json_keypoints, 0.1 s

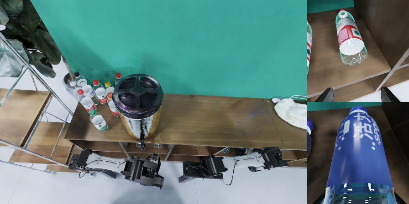R 217 -713 39, 87 -5 -49, -7 -100 -2, 68. L 95 -53 84, 86 -24 -45, -28 -96 -2, 59. Camera -130 -30 1155, 54 1 -84, 5 -100 2
{"right": {"points": [112.3, -706.9, 97.4, 219.8, -669.0, 39.6, 214.0, -756.6, 38.0]}, "left": {"points": [-8.1, -23.8, 137.0, 84.2, -90.9, 82.9, 106.3, -15.0, 84.2]}}

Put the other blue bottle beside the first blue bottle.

{"right": {"points": [112.3, -706.9, 97.4, 220.6, -656.9, 39.8, 213.3, -768.7, 37.9]}, "left": {"points": [-8.1, -23.7, 136.8, 84.2, -91.0, 82.6, 106.4, -14.4, 84.1]}}
